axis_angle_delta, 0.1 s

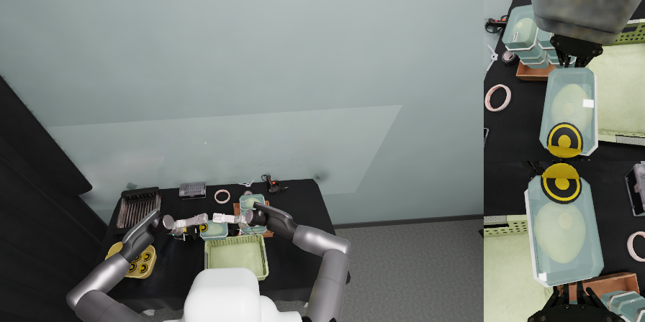R 485 27 143, 27 50 -82, 96 -13 23, 10. L 480 178 147, 28 -50 -82, -96 -17 -23, 10. Camera -86 -53 1283, 67 0 -75, -4 -100 -3

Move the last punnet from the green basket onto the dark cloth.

right position: 3.1 6.0 0.2; rotation: 0.84 0.00 0.54 0.9; gripper: 1.0
left position: 3.5 5.1 -0.1; rotation: -0.57 -0.13 0.81 0.2; gripper: 1.0
